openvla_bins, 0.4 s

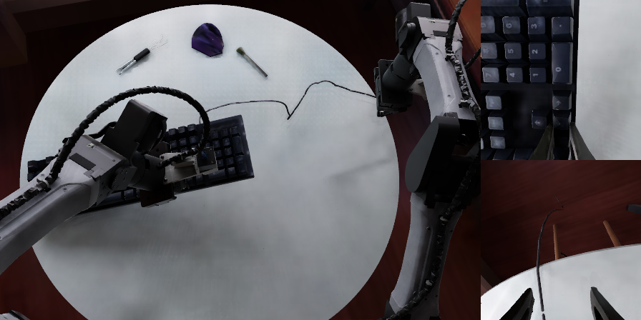R 312 -131 967, -5 33 94, -4 94 -33, 57. L -107 40 802, 44 19 88, 18 94 -30, 17. Camera 868, 5 -37 -93

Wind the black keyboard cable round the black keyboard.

126 119 132 133 132 138 142 128 128 128 129 129 128 0
